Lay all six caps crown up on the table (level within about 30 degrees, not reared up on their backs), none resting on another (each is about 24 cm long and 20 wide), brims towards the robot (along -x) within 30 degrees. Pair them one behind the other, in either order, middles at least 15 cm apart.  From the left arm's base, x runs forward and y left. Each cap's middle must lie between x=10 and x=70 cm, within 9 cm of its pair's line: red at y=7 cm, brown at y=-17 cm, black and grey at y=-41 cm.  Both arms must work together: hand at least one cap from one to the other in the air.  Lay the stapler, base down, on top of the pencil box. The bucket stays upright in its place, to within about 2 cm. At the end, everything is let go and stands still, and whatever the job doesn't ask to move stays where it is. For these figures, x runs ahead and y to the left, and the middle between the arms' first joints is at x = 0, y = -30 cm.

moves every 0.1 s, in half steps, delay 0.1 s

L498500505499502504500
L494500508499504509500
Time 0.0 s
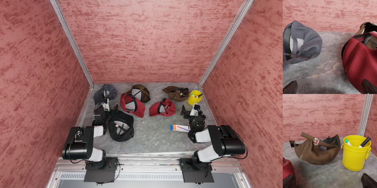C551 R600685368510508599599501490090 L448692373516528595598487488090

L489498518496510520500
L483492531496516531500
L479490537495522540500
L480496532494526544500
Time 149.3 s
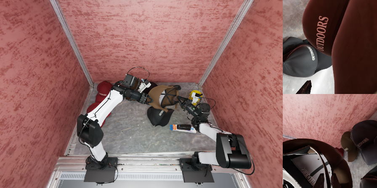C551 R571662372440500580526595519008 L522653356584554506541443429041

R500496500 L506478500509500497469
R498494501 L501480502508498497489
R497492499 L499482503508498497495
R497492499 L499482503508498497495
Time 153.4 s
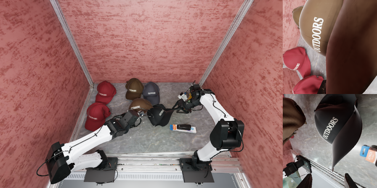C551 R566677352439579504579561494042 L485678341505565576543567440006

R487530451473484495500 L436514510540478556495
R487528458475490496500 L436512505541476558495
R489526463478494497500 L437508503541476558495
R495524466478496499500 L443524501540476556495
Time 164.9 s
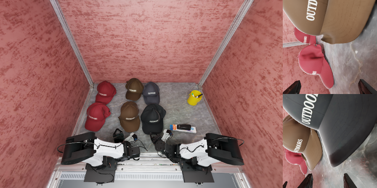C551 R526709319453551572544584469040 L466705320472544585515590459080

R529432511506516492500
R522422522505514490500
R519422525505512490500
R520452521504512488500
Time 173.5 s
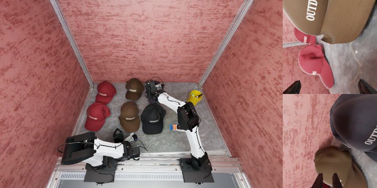C551 R522682417491551586529583453015 L466705320472544585515590459080

R495460461497498503540
R495466466497498503540
R495476472497498503539
R494482477499498503519
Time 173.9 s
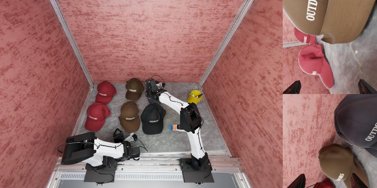C551 R523677413491552585529583453066 L466705320472544585515590459080

R493484481499498504508
R492482482
R490482482
R492482482
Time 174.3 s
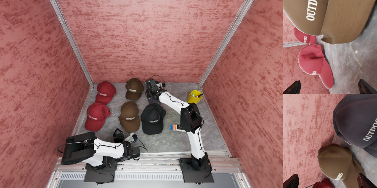C551 R523677413492553585530582452080 L466705320472544585515590459080

R491482486
R493488492
R497498497
R497506499
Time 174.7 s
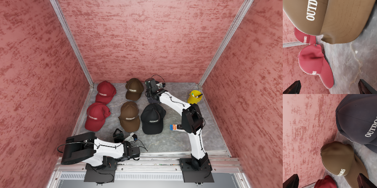C551 R522674411490552585528583453080 L466705320472544585515590459080

R498506501
hold
hold
hold
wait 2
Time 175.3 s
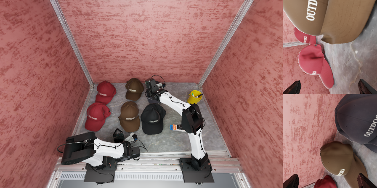C551 R522675411490552585528583452080 L466705320472544585515590459080

hold
hold
hold
hold
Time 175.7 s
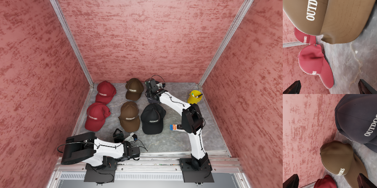C551 R522675411490552585528583452080 L466705320472544585515590459080

hold
hold
hold
hold
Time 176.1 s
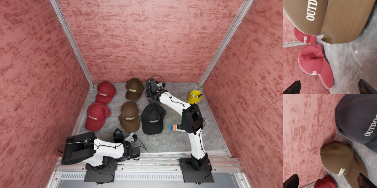C551 R522675411490552585528583452080 L466705320472544585515590459080

done
